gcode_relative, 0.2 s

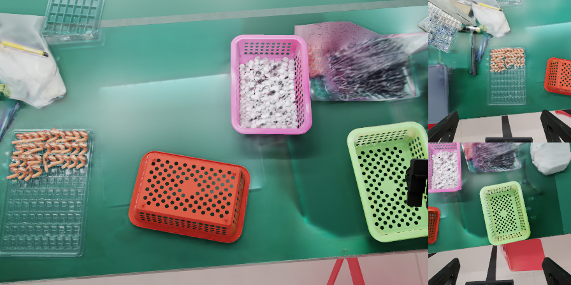R 270 -364 306, 45 -2 -89, -4 -100 0, 95. L 269 357 318, 49 0 -87, 1 -100 1, 95. Camera 52 -31 1037, 34 1 -94, 2 -100 0

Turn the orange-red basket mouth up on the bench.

T1 G91 G1 X1.3 Y10.6 Z-8.9 A3.2 B0.4 C-0.1 S54.8
T2 G91 G1 X4.0 Y-9.2 Z-10.4 A-1.8 B1.3 C-0.8 S54.5
